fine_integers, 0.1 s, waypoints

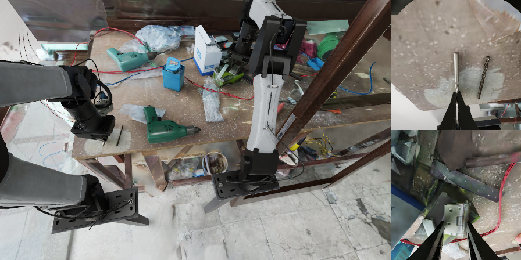R 466 -320 61, -2 0 -100, -61 -79 1, 39. L 212 215 17, 0 1 -100, -21 -98 -1, 4. Camera -95 15 525, 50 -18 -85, -19 -98 9
46579,-32028,6111,29652,-10158,-285,3852,21238,21471,1678,-31174,3270,-11,386

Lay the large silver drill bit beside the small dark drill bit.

46194,-32011,5861,29608,-10218,-374,5160,21014,21409,1063,-31168,3347,205,2280
